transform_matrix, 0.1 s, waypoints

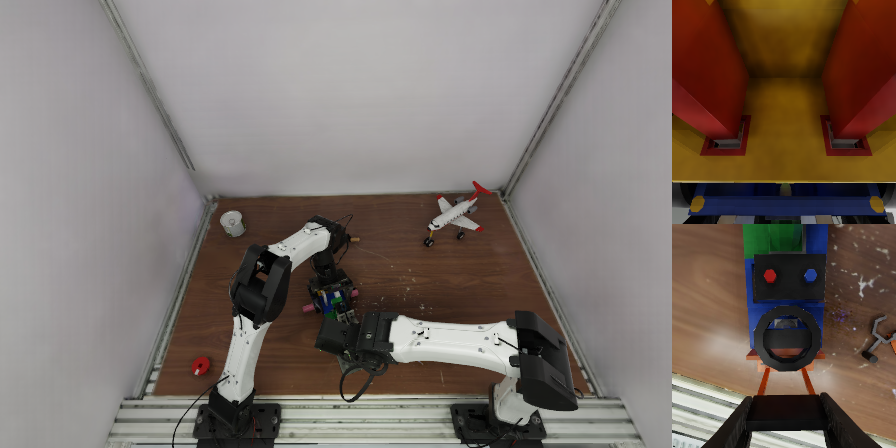R 126 21 99, 25 10 -96, 35 -94 0, 52. L 276 76 46, -49 -17 -86, 34 -94 0, 72. Camera -110 37 879, 64 3 -77, 1 -100 -4
right matrix: 0.901 0.352 0.252 0.126 0.338 -0.936 0.098 0.021 0.270 -0.003 -0.963 0.099; gripper: 0.052
left matrix: 0.804 0.343 -0.486 0.276 0.296 -0.939 -0.173 0.076 -0.515 -0.005 -0.857 0.046; gripper: 0.072

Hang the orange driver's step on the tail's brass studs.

right matrix: 0.905 0.346 0.248 0.126 0.333 -0.938 0.095 0.022 0.265 -0.003 -0.964 0.085; gripper: 0.041
left matrix: 0.806 0.344 -0.482 0.276 0.299 -0.939 -0.171 0.076 -0.511 -0.007 -0.859 0.046; gripper: 0.062
